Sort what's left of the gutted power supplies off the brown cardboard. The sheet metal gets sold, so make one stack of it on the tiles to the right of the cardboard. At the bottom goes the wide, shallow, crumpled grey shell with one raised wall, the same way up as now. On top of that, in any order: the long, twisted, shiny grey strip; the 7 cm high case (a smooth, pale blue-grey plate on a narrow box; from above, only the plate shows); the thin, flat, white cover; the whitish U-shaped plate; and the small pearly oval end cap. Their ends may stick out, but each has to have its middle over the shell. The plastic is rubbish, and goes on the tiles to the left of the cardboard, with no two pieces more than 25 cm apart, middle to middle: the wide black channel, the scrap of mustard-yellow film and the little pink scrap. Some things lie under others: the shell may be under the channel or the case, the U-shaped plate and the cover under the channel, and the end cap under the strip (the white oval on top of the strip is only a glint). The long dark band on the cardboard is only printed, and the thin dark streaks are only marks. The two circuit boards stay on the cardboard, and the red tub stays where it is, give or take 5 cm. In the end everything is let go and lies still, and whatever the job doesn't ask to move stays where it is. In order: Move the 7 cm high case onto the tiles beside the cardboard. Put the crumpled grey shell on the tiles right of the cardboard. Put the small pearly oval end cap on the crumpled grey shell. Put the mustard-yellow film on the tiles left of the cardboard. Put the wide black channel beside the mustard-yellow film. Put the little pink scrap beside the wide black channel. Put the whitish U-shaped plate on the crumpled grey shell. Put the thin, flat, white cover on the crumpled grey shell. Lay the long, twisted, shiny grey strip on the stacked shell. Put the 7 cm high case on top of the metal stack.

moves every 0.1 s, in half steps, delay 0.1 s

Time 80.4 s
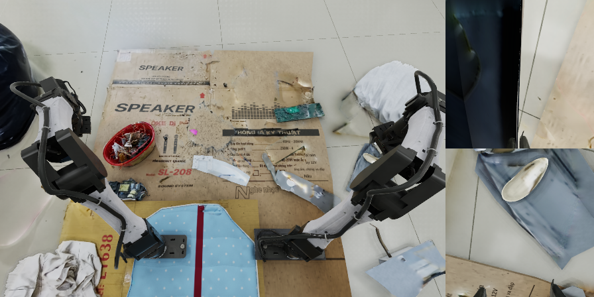C567 R629675326512599502531499405045 L365683341457590502588541524002

L404596511494510494499
L431598504492510495499
L466596500491508493499
L486594497493508492499
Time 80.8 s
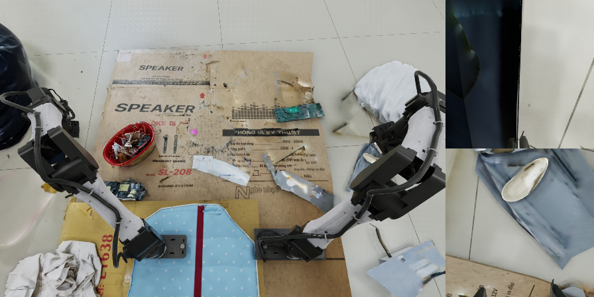C567 R629675326512599502531499405045 L350695343457590501588542522002

L489580500497506497499
L487572500499504498499
L496570489494502496499
L502566482491502493499
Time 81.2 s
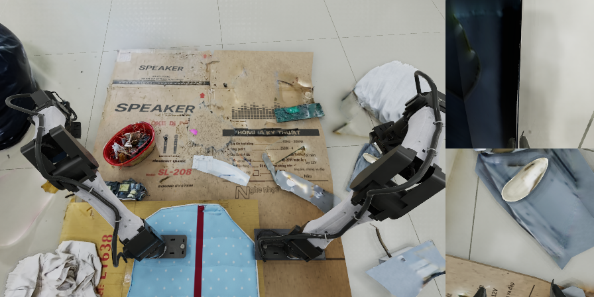C567 R629675326512599502531499405045 L347700346455589505587543522002

L504562477490502491499
L503556480490502491499
L503556480490502491499
L503554480490502491499
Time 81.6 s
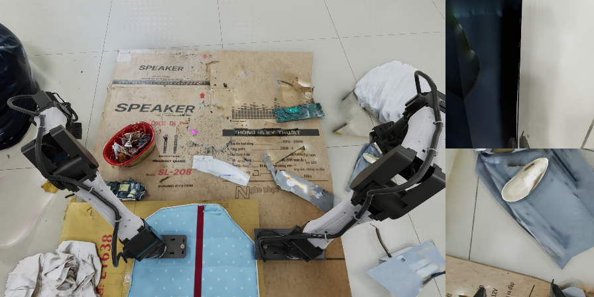C567 R629675326512599502531499405045 L347701346455589505587543522002

L502546482491502493499
L502528487494502496499
L501510496
hold
